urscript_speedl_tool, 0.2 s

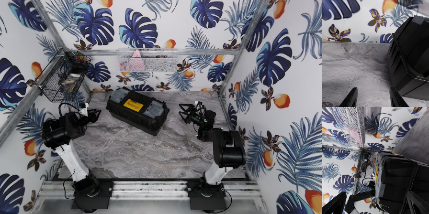R 125 688 531, -77 0 64, 10 99 12, 92. L -465 813 614, 44 19 88, 88 -27 -38, 50. Camera 894, 0 78 63, 100 0 0

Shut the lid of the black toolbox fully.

speedl(in_tool([0.005, -0.003, -0.006, 0.01, 0.01, -0.01]), a=5) # right
rq_move(0) # right
speedl(in_tool([0.000, 0.000, 0.000, 0.00, 0.00, 0.00]), a=5) # left
rq_move(118) # left
